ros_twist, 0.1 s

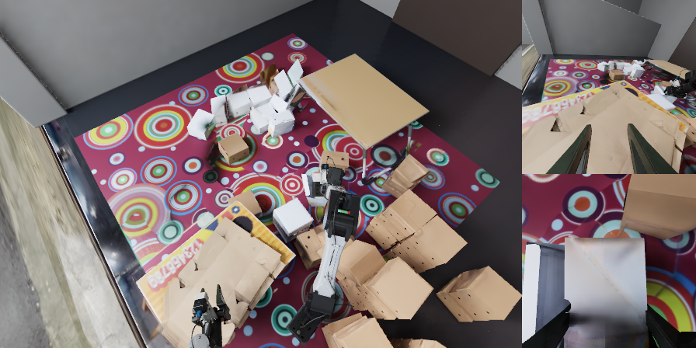R 296 -603 103, 39 -36 -85, -70 -71 -2, 66. L 283 57 333, 77 -61 -20, -59 -80 16, 49. Camera 85 36 1260, 35 -37 -86, -72 -69 0

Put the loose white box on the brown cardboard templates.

right_twist: {linear: {x: 0.000, y: 0.000, z: 0.000}, angular: {x: 0.01, y: -0.05, z: 0.00}}
right_gripper: {position: 0.063}
left_twist: {linear: {x: 0.000, y: 0.000, z: 0.000}, angular: {x: 0.00, y: 0.00, z: 0.00}}
left_gripper: {position: 0.048}
